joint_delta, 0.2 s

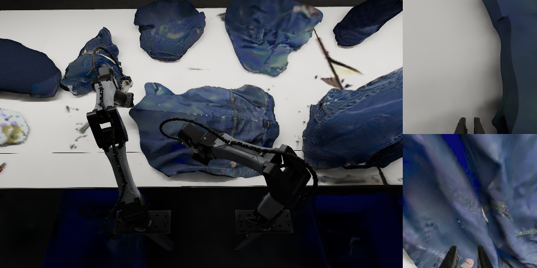R joints 51 90 63 -47 21 -15, 254 -12 113, 45 -3 -89, 80 -44 41, 20. L joints 17 143 129 -62 18 25, 529 342 59, 31 -23 -92, -21 -96 17, 9. Camera -184 0 952, 52 0 -85, 0 -100 -1

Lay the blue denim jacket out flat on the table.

R453415491499496552507 L501477436625508478494
